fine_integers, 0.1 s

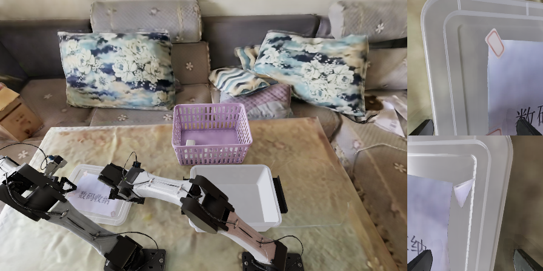R 220 305 33, 23 36 -90, -1 -93 -37, 78. L 245 563 29, 28 -40 -87, -19 -91 36, 78. Camera -101 -4 819, 62 2 -78, 3 -100 0
21974,30484,3291,-27459,724,-3186,7789,24530,56284,2851,27023,-1822,4471,7828

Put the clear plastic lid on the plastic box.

21834,32120,1808,-27368,974,-1814,7792,24448,55699,2086,27117,-1191,3254,7838
